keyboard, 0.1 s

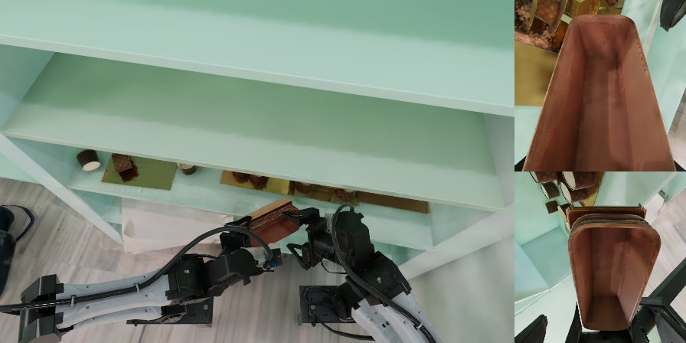R 92 749 244, -69 54 49, 16 77 -62, 91. L -5 778 248, 42 51 75, 16 77 -61, 74. Camera 917, 1 88 48, 100 -2 0

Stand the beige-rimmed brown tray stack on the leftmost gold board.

L> s1 x4
